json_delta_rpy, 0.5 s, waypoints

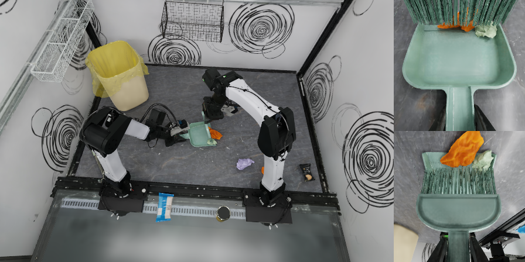R 294 -30 162, -7 32 -95, -96 -27 -2, 23. L 269 76 20, 20 -73 -65, -97 -26 0, 26. Camera -198 -13 945, 48 2 -88, 6 -100 1

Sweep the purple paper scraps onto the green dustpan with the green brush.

{"right": {"position": {"x": -3.9, "y": -8.7, "z": 6.0}, "rotation": {"roll": 0.2, "pitch": 2.9, "yaw": 0.7}, "grip": 0.00}, "left": {"position": {"x": -1.2, "y": -0.7, "z": 1.1}, "rotation": {"roll": -0.2, "pitch": 0.4, "yaw": -0.3}, "grip": 0.00}}
